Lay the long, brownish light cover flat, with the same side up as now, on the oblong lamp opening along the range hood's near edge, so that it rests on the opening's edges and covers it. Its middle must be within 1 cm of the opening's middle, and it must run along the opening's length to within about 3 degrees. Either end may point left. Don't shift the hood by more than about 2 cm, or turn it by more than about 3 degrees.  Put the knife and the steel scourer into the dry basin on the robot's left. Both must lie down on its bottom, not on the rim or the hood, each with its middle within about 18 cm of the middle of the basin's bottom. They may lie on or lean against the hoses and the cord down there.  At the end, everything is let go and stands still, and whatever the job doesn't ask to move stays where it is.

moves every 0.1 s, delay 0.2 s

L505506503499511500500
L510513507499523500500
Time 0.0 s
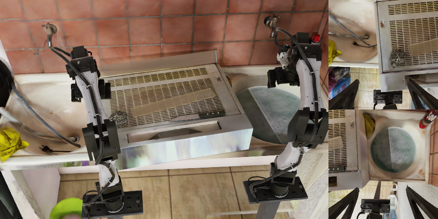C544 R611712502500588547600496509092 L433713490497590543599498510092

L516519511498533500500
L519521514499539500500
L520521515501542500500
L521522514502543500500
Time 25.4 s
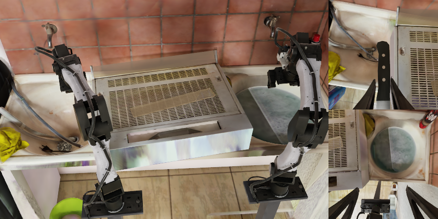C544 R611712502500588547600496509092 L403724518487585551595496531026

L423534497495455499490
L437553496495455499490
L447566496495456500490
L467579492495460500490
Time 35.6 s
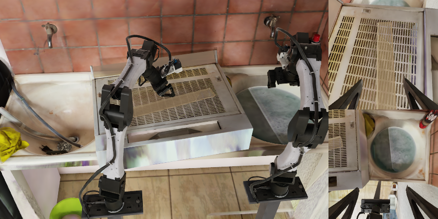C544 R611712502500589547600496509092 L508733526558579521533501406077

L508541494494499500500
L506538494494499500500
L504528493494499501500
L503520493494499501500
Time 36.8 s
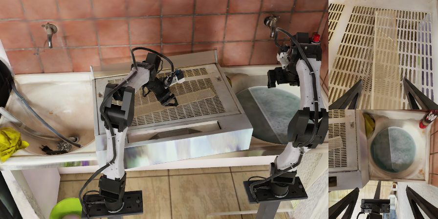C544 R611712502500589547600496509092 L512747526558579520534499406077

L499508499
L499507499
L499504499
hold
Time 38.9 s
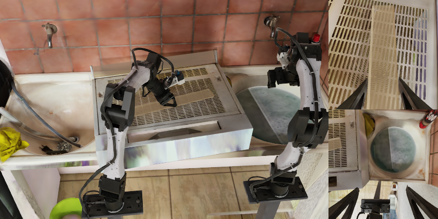C544 R611712502500589547600496509092 L511747523556582514534492406058

L503463496508500497490
L503463499509500497490
L502467501509499497490
L502470502508499497490
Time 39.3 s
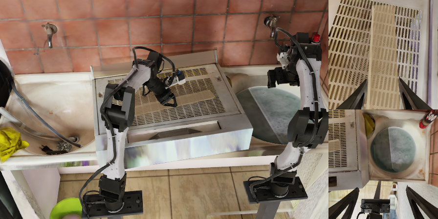C544 R611712502500589547600496509092 L511745521556582513534491406058

L502471502507500497490
L502471502508500497490
L502474502507500497490
L502481502505500498490
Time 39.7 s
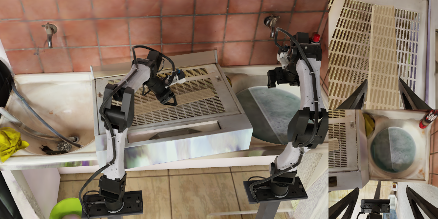C544 R611712502500589547600496509092 L511742521556581515535493406058

L502490503503500499490
L501499502
L501502501
L500502501
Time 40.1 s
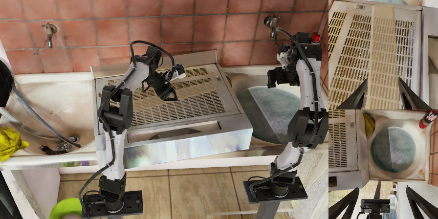C544 R611712502500589547600496509092 L511737521557580519535497406058

L500502501
L500502501
L500502501
L500502500
L500502500
L500502500
L500502500
L500503484499502500490
L501504467499504500490
L500506441499507500490
L500503426500509500490
L500504424500510499490
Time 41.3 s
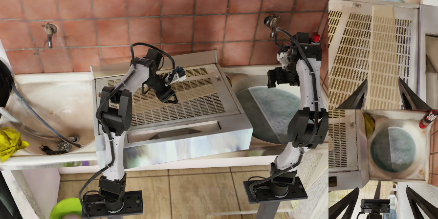C544 R611712502500589547600496509092 L512738516558580518533497406058

L500507429500510499490
L499516445499507500490
L499520459498505501490
L498524470497503501490
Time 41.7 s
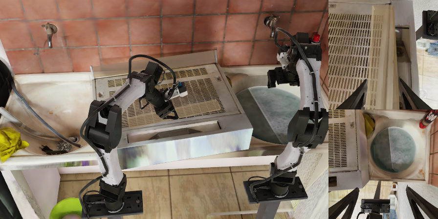C544 R611712502500589547600496509092 L513737490560579514523499403058

L497526475497501501490
L496520483497500501490
L496514488497500502490
L496509493497500502490
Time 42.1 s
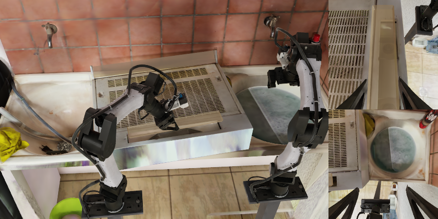C544 R611712502500589547600496509092 L513742483561578512520499402058

L496509494497500502490
L496509494497500501490
L496509494
L497508494
L498504496
L499502498
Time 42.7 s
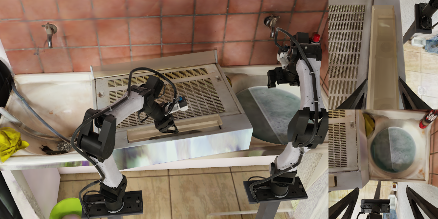C544 R611712502500589547600496509092 L513744482560579510520498402058

L499501498
hold
hold
hold
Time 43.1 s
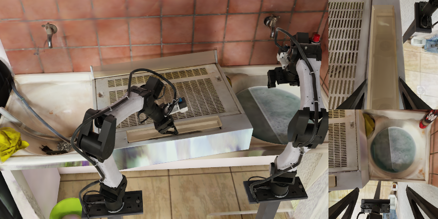C544 R611712502500589547600496509092 L512745482560579510520497402058

hold
L501501498500499500490
L503502496
L503503497
L503504500
L502503502501498500519
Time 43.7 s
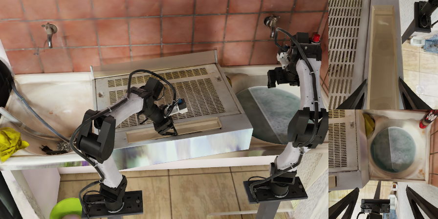C544 R611712502500589547600496509092 L512745480560579509520496402058

L502502502501499500519
L502500502501499501513
L502501502
L502500502
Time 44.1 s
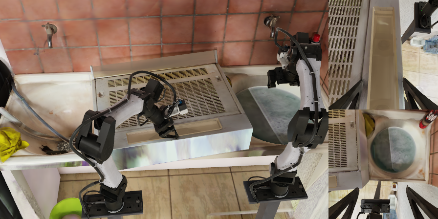C544 R611712502500589547600496509092 L512746480561579510521496402075

L501500503
L501500503
L500500503
L500500502
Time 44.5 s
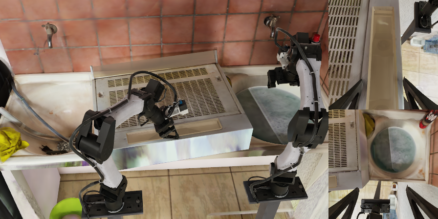C544 R611712502500589547600496509092 L513746480560579510521496402076

hold
hold
hold
L500487501
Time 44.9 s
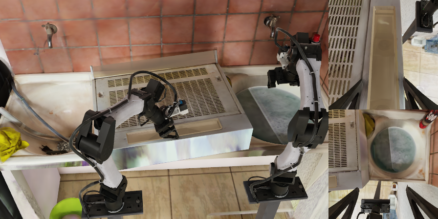C544 R611712502500589547600496509092 L513746480559580511522497402076

L499474501
L495456501501500499505
L490446502503500498505
L483441501503500498510
L478437501504501497508
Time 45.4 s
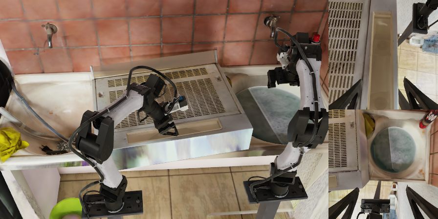C544 R611712502500589547600496509092 L511737479558581508522494403080

L482445501506503496507
L488457501506504495500
L495476499503504496500
L499486500502504497500
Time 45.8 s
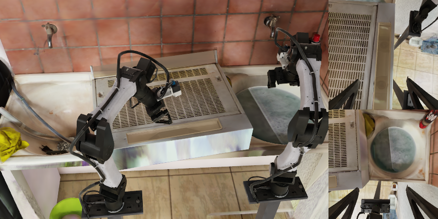C544 R611712502500589547600496509092 L504722479557581511525495403090

L501493500501503497500
L501495501501502498500
L501495501500502498500
L501495501500502498500
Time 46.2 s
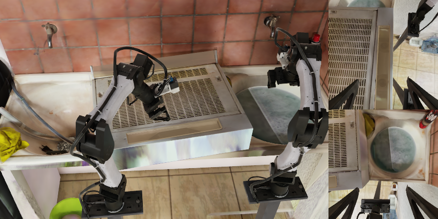C544 R611712502500589547600496509092 L503719479558580511523497403091

L501496501
hold
hold
hold
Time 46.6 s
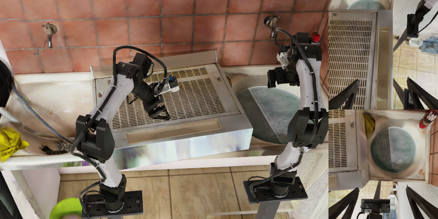C544 R611712502500589547600496509092 L504717479560579511522497402091

hold
hold
hold
hold
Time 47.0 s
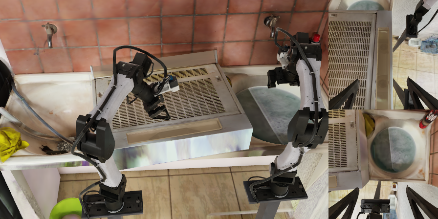C544 R611712502500589547600496509092 L504717479560579510521497402091

hold
hold
hold
hold
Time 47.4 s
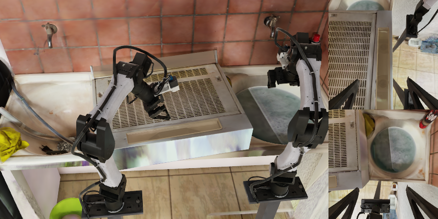C544 R611712502500589547600496509092 L504717479560579510521497402091

hold
hold
hold
hold
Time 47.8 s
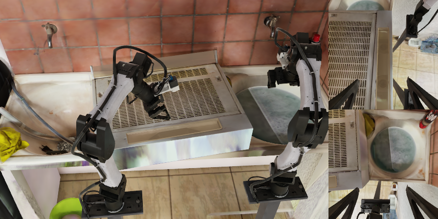C544 R611712502500589547600496509092 L504717479560579510521497402091

hold
hold
hold
hold
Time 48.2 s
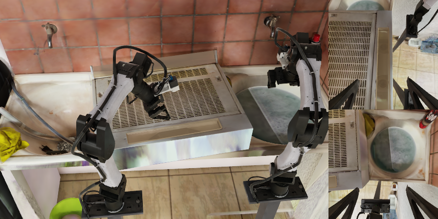C544 R611712502500589547600496509092 L504717479560579510521497402091

done
